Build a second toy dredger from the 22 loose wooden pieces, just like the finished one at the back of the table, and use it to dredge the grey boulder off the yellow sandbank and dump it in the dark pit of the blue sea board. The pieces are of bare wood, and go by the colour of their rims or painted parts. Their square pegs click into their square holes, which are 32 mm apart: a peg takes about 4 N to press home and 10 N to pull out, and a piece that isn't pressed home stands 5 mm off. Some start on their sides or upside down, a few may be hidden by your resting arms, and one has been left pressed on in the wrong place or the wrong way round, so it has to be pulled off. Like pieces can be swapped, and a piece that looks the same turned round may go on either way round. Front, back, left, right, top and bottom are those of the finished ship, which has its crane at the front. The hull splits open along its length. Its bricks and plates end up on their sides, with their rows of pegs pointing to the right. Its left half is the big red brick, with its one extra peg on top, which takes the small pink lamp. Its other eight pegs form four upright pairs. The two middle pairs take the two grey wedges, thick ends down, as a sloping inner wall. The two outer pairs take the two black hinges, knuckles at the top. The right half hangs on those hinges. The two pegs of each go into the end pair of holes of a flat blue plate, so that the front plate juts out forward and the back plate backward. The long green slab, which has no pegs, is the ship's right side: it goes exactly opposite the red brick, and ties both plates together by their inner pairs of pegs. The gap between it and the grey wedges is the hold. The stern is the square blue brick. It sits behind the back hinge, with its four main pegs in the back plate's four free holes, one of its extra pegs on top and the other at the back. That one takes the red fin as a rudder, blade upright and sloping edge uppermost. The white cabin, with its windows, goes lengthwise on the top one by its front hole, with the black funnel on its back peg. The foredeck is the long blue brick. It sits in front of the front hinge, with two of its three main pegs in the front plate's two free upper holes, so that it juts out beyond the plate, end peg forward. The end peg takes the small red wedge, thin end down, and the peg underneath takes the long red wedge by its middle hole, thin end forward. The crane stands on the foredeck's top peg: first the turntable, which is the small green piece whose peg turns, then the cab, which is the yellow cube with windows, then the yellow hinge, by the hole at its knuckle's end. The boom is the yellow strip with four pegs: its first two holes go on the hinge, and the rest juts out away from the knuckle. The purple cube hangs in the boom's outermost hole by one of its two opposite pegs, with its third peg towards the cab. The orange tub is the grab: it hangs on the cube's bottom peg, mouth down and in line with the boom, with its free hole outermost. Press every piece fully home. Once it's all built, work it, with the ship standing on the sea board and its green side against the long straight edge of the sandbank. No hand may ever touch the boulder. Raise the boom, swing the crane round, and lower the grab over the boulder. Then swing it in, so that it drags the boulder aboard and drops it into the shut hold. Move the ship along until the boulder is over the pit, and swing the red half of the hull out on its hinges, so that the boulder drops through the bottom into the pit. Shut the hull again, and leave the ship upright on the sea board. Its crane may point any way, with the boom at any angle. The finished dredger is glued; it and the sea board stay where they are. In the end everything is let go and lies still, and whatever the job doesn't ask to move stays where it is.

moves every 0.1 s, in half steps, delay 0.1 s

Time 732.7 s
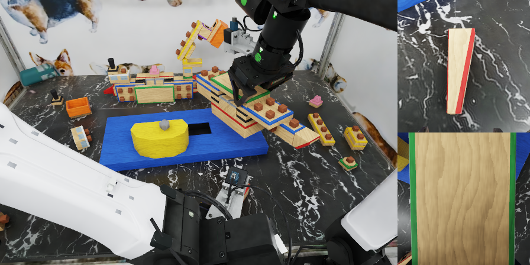C541 R526577365486595526584498554064 L515614318531566568591501458048

L496506510504498504500
L497506511504498504500
L497506511504498504500
L496506510504496504500
L496506510504496504500
L495508511504496504500
L496506513504498504500
L497506511504498504500
L496508510504496504500
L496506510504496504500
L496506510504496504500
L496508510504498504500
L496506510504498504500
L496506510504498504500
L496506510504496504500
L496506510504496504500
L496506510504496504500
L496506510504498504500
L496506510504498504500
L503520531504504504500
L511530546504510504500
L514540555503514503500
L516536541501516504500
L523530525501514501500
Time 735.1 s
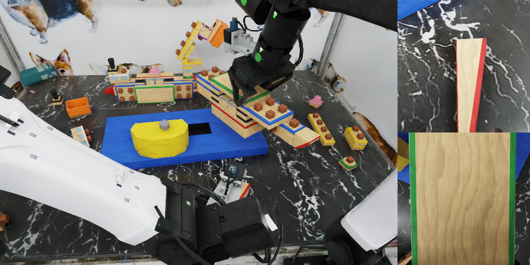C541 R526577365486595526584498554064 L515618325532566568590503456048

L527524518501510499500
L523524517500506500500
L516524518
L516516515
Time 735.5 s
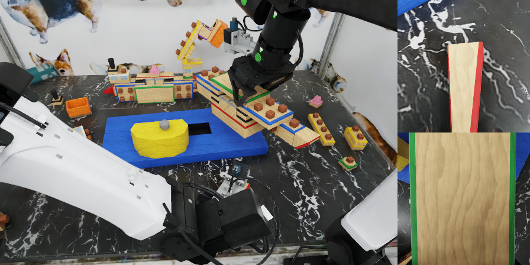C541 R526577365486595526584498554064 L517622328533567567588503453048

L519512515
L519510515
L520508514
L519504512
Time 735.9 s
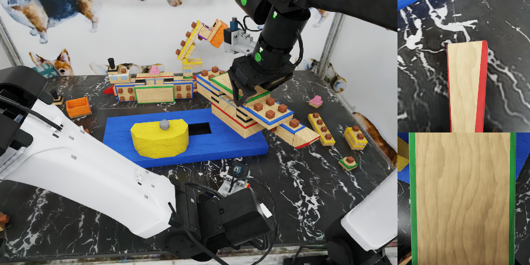C541 R526577365486595526584498554064 L517624329533567567588504453048

L517502511
L516500510
L514500508
L513502507
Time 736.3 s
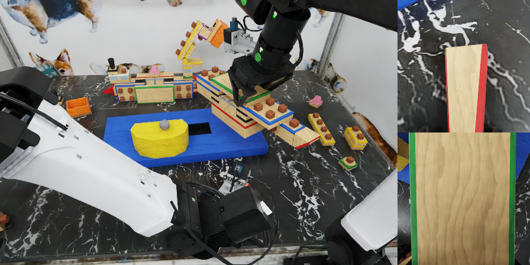C541 R526577365486595526584498554064 L518624330534567567588503452048

L513502507
L513502507
L513502507
L513500507
L510500504
L506498503
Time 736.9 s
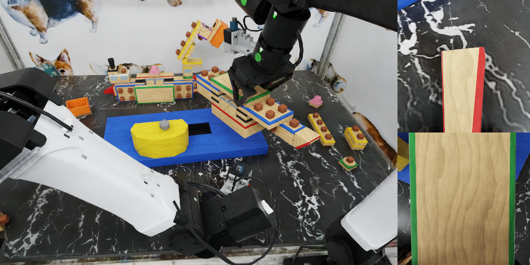C541 R526577365486595526584498554064 L519624330534566567588503452048

L504498501
L504498501
L504500501
L504498501
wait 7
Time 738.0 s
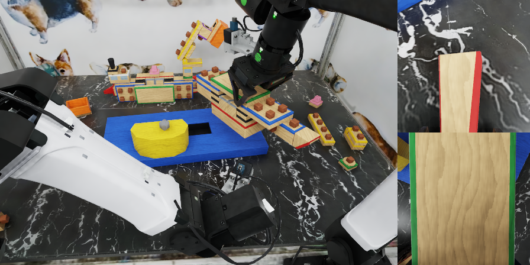C541 R526577365486595526584498554064 L520624330535566567588503452048

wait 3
L500500500500500500460
L500500500500500500460
L500500500500500500472
L500500500500500500479
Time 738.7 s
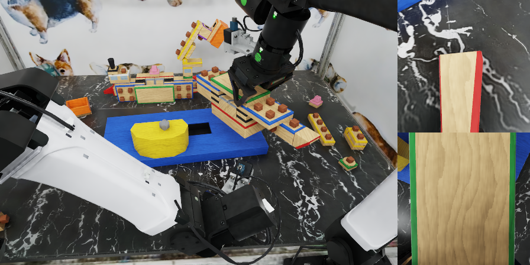C541 R526577365486595526584498554064 L520624330535566567588502452022

L500500500500500500479
L500500500500500500479
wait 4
L500488500
L500476500
L499458499
L497440500
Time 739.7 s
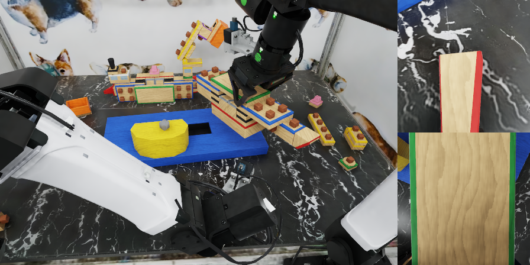C541 R526577365486595526584498554064 L520624330534566566588503452022

L480432506506508511490
L466426512510516524490
L454438516513522535490
L447452518516526544490
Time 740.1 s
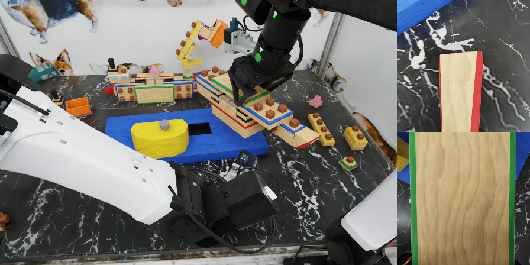C541 R526577365486595526584498554064 L518616332532567567584512448022

L442464514515528548490
L439468511516530549490
L437472511515530551490
L432474510515530551490
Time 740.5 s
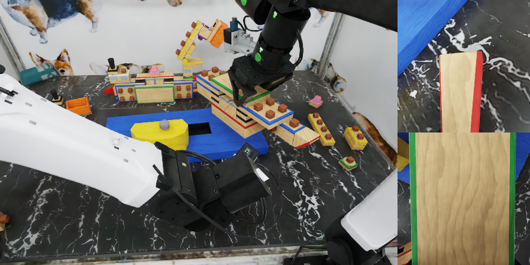C541 R526577365486595526584498554064 L511612335527569567571532438022

L428478511514530552490
L427480510514530552490
L427480510511530552490
L428480508511530552490
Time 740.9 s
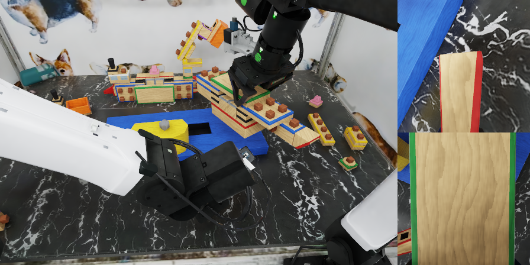C541 R526577365486595526584498554064 L504610337520571567551550430022

L427482507511530552490
L425482506511530552490
L425482506509530554490
L424482507508530552490
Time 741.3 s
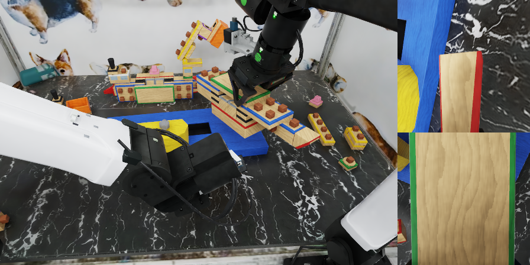C541 R526577365486595526584498554064 L495609338513574566524563426022

L424482507508532552490
L421484504508532552490
L422484503507532554490
L424484501505532552490
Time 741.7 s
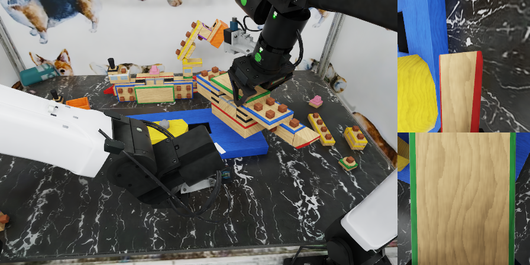C541 R526577365486595526584498554064 L487607339507575566500566425022

L424484501505532552490
L422486500502532552490
L422486500502532552490
L422488497501532554490
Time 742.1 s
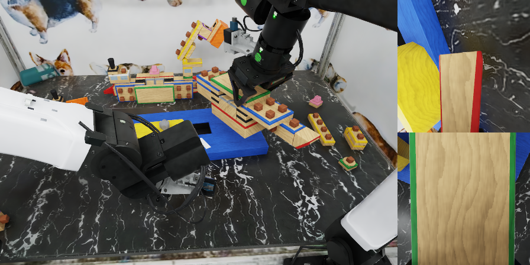C541 R526577365486595526584498554064 L478606340500576565470562427022

L421490496500532552490
L422490494498534554490
L421490493497534552490
L421492493495534554490
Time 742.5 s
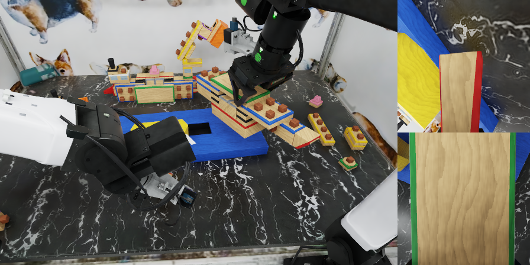C541 R526577365486595526584498554064 L471605340495577564448553433022

L421494490495534554490
L421494490492534554490
L422496489492534554490
L421496487491534552490
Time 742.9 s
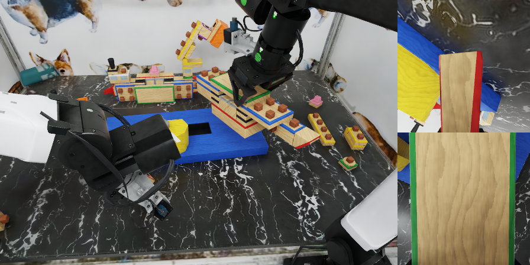C541 R526577365486595526584498554064 L463604340488577562428537441022

L421498484490534554490
L421498484488534553490
L422500483488536553490
L420502482487536554490
